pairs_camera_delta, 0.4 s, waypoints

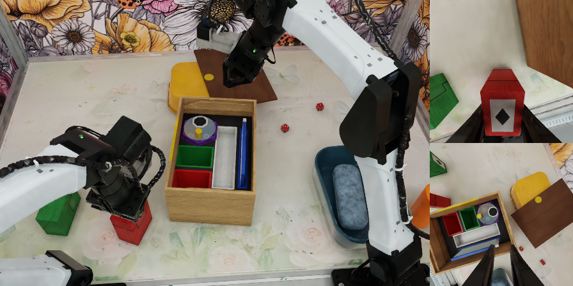R 34 -138 849, -39 44 81, 36 -73 57, 26. L -176 135 810, 6 48 88, 94 27 -21, 48. Camera 813, 0 -61 -79

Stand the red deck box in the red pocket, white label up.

R: rotation rx=-0.2 ry=+0.3 rz=-0.1 grip=+1 | L: position x=-5 y=-4 z=-22 rotation rx=-0.2 ry=-0.1 rz=-0.1 grip=-43
